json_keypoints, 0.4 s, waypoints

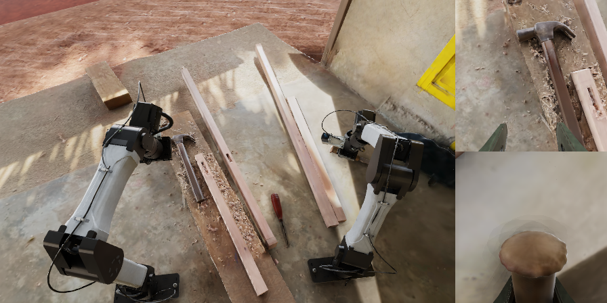R 436 -475 18, 28 -6 -96, 81 -51 27, 31. L 355 233 253, 45 1 -89, 1 -100 -1, 49. Camera -95 42 892, 56 -3 -83, -9 -100 -3
{"right": {"points": [402.3, -467.5, 133.2, 415.5, -461.5, 11.4, 457.1, -487.7, 25.3]}, "left": {"points": [300.5, 231.4, 360.0, 355.0, 198.1, 252.7, 354.3, 267.0, 253.2]}}

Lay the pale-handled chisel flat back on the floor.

{"right": {"points": [403.1, -468.8, 135.9, 421.9, -466.2, 15.7, 455.1, -487.3, 27.4]}, "left": {"points": [300.6, 231.3, 359.8, 355.1, 197.6, 252.5, 354.4, 267.5, 252.9]}}
